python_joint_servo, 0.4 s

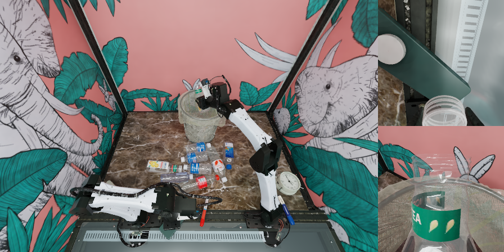R joints 30 124 131 -32 -3 0, 545 8 316, 76 49 -43, 53 -85 -2, 51. L joints -95 65 48 -72 6 -7, -20 140 101, -11 -2 -99, -99 -10 11, 39. Camera -134 71 877, 65 0 -76, 0 -100 0
right.servo_j([0.520, 2.171, 2.293, -0.560, -0.057, 0.001])
right.gripper.move(0.051)
left.servo_j([-1.655, 1.134, 0.846, -1.257, 0.099, -0.125])
left.gripper.move(0.039)

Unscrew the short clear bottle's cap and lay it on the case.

right.servo_j([0.525, 2.176, 2.296, -0.574, -0.001, -0.002])
right.gripper.move(0.091)
left.servo_j([-1.700, 1.152, 0.779, -1.208, 0.013, -0.177])
left.gripper.move(0.000)
